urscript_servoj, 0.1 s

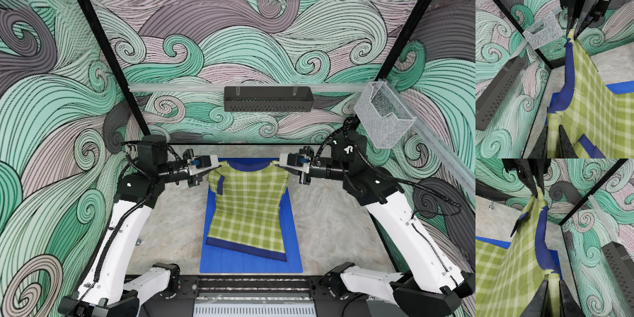R joints 27 70 88 -43 -36 -52, 251 -62 431, 40 85 -33, 80 -15 58, 11. L joints -11 64 80 -42 51 54, 254 121 422, 41 -87 -27, -81 -22 -54, 11. Camera -135 57 899, 65 0 -76, 0 -100 0
servoj([0.4720, 1.2206, 1.5437, -0.7436, -0.6231, -0.9056]) # right
rq_move(223) # right
servoj([-0.1876, 1.1152, 1.4012, -0.7301, 0.8899, 0.9473]) # left
rq_move(224) # left

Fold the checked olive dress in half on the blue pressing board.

servoj([0.3639, 1.2496, 1.4286, -0.6436, -0.7943, -0.8888]) # right
rq_move(255) # right
servoj([-0.2049, 1.2248, 1.4281, -0.7475, 0.9193, 0.9892]) # left
rq_move(255) # left
